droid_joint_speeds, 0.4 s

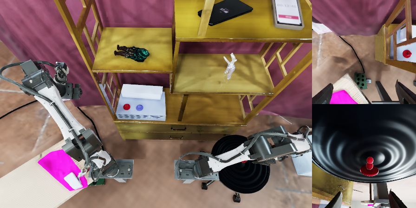R joints -78 125 90 -79 -6 13, 81 -519 17, 3 42 -91, -100 6 -1, 66. L joints 40 89 111 -89 19 37, 275 381 311, 49 -1 -87, -1 -100 0, 92. Camera -163 -16 983, 49 1 -87, 2 -100 -1

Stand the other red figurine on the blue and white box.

[0.00, 0.01, 0.01, -0.01, -0.01, -0.02, 0.28, 0.00, 0.00, 0.00, 0.00, 0.00, 0.00, 0.00]
